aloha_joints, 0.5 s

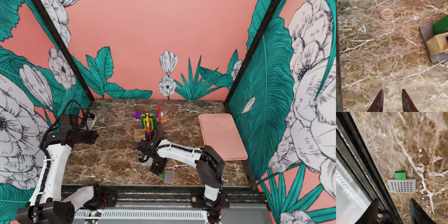R joints 62 104 80 -74 -7 -11, 122 -31 90, -18 -5 -98, 94 -31 -15, 44. L joints 12 62 64 -60 11 19, 269 326 218, 56 -9 -83, -17 -99 -1, 28. Camera -122 -60 910, 63 -1 -78, 1 -100 2
[0.203, 1.074, 1.124, -1.045, 0.198, 0.323, 0.30, 1.087, 1.809, 1.388, -1.284, -0.126, -0.191, 0.47]

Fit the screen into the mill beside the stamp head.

[0.204, 1.070, 1.132, -1.050, 0.211, 0.325, 0.30, 1.192, 1.920, 1.447, -1.303, 0.077, -0.248, 0.48]
